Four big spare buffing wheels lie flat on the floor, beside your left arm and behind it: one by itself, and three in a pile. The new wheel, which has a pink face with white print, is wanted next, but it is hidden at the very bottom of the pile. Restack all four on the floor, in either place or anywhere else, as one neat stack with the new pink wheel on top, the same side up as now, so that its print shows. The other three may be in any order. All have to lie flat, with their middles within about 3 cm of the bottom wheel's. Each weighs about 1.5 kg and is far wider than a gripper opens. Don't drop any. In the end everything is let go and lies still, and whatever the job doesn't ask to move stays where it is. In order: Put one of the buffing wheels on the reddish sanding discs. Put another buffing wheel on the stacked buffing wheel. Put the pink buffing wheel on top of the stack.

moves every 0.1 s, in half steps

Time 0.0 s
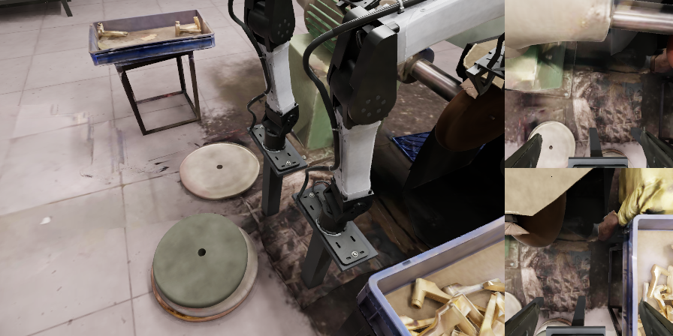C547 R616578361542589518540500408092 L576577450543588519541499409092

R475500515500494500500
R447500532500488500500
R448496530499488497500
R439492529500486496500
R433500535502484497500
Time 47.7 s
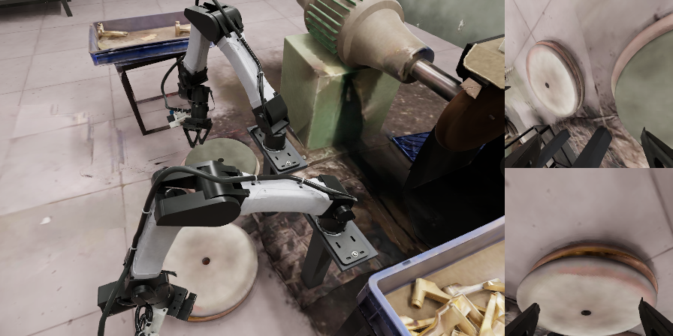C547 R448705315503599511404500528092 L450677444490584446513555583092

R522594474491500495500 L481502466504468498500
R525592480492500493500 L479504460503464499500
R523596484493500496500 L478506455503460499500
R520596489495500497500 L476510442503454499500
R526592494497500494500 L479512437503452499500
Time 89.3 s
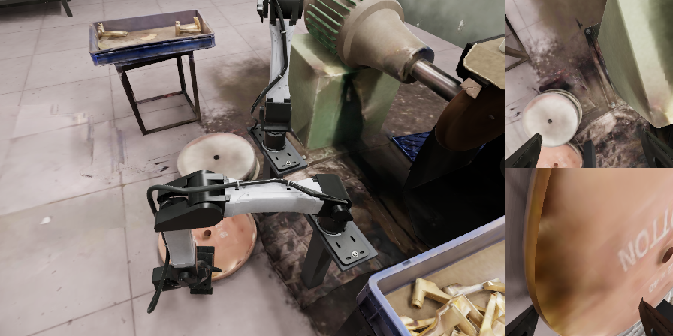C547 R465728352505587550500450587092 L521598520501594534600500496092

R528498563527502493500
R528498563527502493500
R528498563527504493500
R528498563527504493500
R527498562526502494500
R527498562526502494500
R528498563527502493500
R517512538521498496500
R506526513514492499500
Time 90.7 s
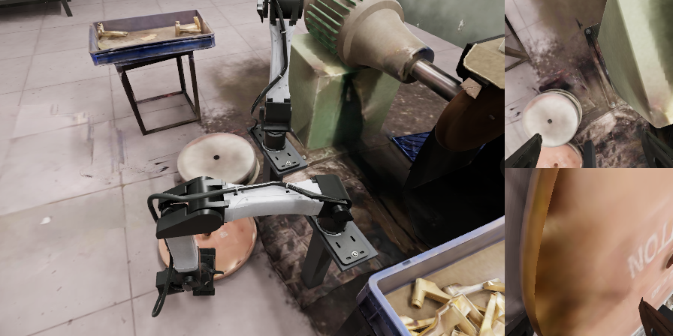C547 R465731353502584553497447584092 L521598520501594534600500496092

R507500532517500498500
R508488542523500500500
R497470549529502503500
R486452556532502505500
R470436556533502510500
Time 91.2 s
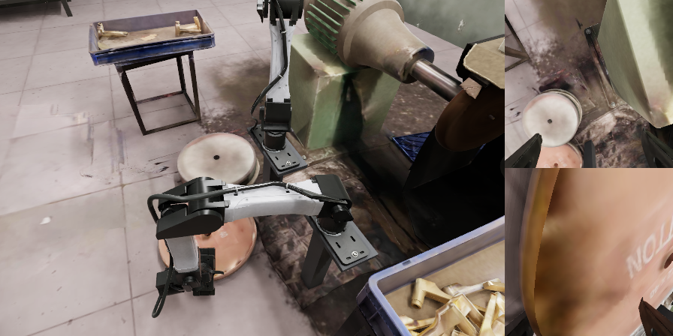C547 R465731353502584554497446584092 L521598520501594534600500496092

R453420556535502516500
R452410558537502517500
R451402557538502518500
R451396557541500517500
R455390557545498514500
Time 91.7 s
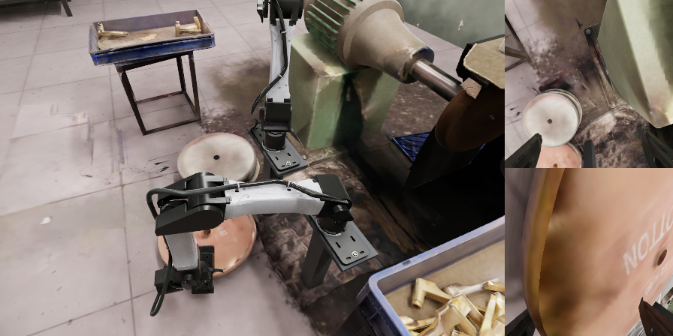C547 R464726353500583555497445583092 L521598520501594534600500496092

R461380556548498514500
R463374555552498514500
R467366557555498513500
R469364558555498513500
R470360559555496513500
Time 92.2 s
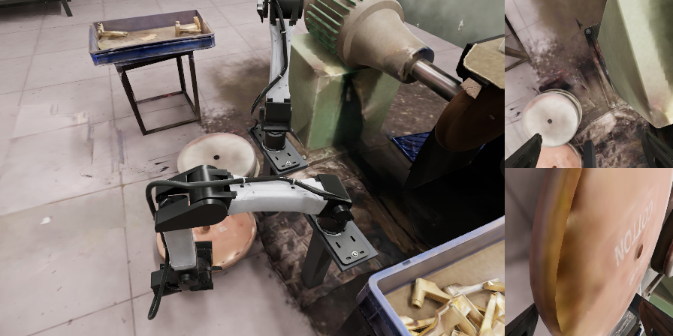C547 R464715353498578563494437578092 L521598520501594534600500496092

R470358559556496514500
R473358563555494513500
R474358564555494513500
R479358571551496511500
R481358577550496510500
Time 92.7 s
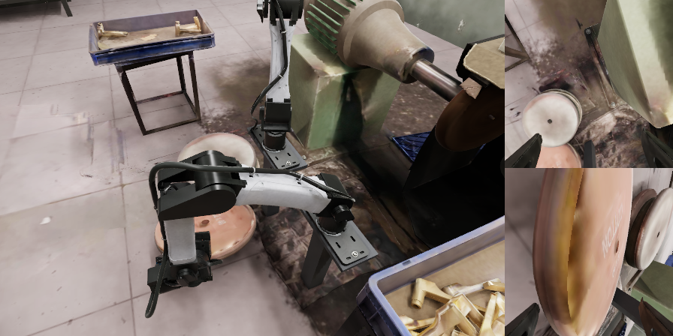C547 R464701355494571570492430571092 L521598520501594534600500496092

R484358579549496508500
R485360582549496508500
R487360585550496506500
R491362587548496505500
R492362590548496505500
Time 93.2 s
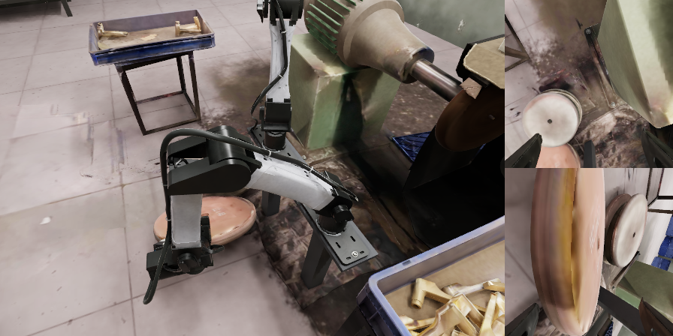C547 R464686360491566574490425566092 L521598520501594534600500496092

R492364593546496504500
R495366596545500503500
R498368598543502502500
R500370604542504504500
R502374608540506503500
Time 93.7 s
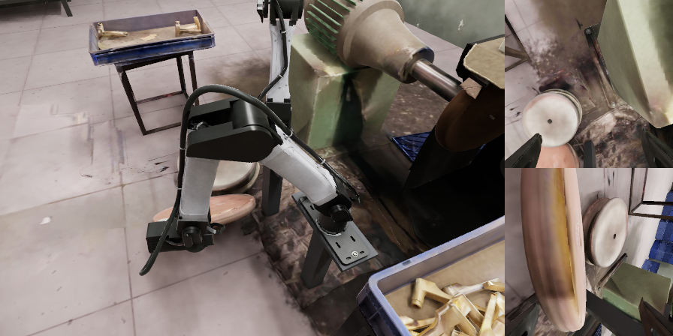C547 R463672368487563577489422562092 L521598520501594534600500496092

R507380611539506500500
R515388610537506496500
R521400612535506492500
R526410610532506489500
R528424607531504486500
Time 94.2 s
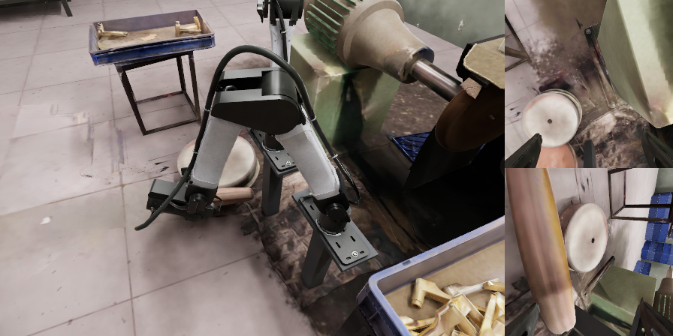C547 R461658382482557580494418557092 L521598520501594534600500496092

R531434601531504483500
R532446597527502481500
R535458595525502477500
R539476588522502474500
R541494581519500472500
